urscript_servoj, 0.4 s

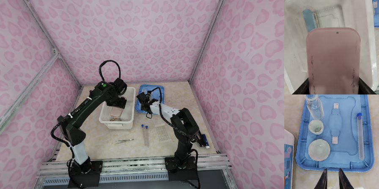R joints 34 102 71 -30 23 36, 392 -122 107, 59 -7 -80, -14 -99 -1, 21. L joints -37 108 115 -85 -7 -21, 323 85 227, 24 -4 -97, -26 -97 -3, 70. Camera -136 -77 896, 63 0 -77, -4 -100 -3
servoj([0.5943, 1.7761, 1.2452, -0.5174, 0.4086, 0.6281]) # right
rq_move(200) # right
servoj([-0.6384, 1.8826, 2.0081, -1.4824, -0.1138, -0.3668]) # left
rq_move(67) # left

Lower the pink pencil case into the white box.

servoj([0.8630, 1.5034, 0.8896, -0.6120, 0.3277, 0.8102]) # right
rq_move(179) # right
servoj([-0.5796, 1.9618, 2.1138, -1.4717, -0.1527, -0.5099]) # left
rq_move(97) # left
